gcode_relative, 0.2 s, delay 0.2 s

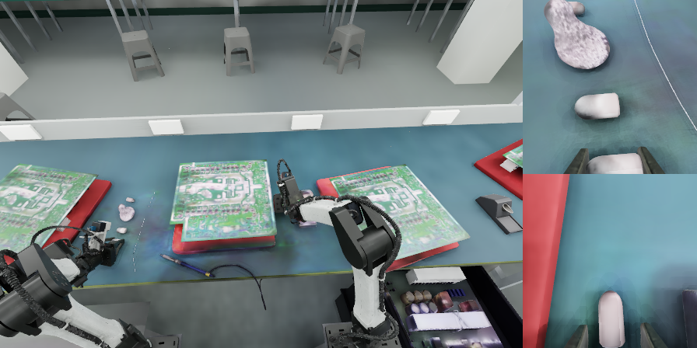R 471 -137 17, 65 10 -75, 8 -100 -6, 36. L 332 475 14, 80 -21 -57, -26 -97 0, 34. Camera -62 -18 830, 64 -4 -77, -6 -100 0

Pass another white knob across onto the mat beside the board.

T1 G91 G1 X-0.2 Y-0.1 Z0.3 A0.0 B0.0 C0.0 S34.8
T2 G91 G1 X0.0 Y0.0 Z0.0 A0.0 B0.0 C0.0 S0.0
